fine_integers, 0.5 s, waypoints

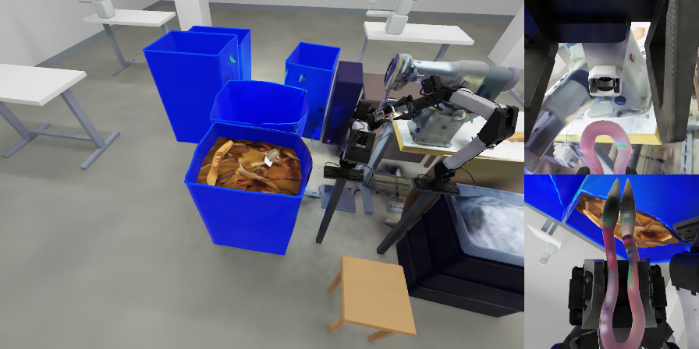R 208 42 273, -6 86 -50, -81 -33 -48, 59. L 222 60 228, 43 -90 -12, -82 -33 -48, 22. Camera -918 494 951, 65 13 -74, 19 -98 -1
20848,4228,27284,-19365,9625,6246,5872,22156,6038,22768,14356,-15195,17624,2230

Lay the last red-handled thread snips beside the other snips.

21328,4629,25330,-19512,10144,5911,4722,22155,6037,22768,14384,-15177,17638,1616
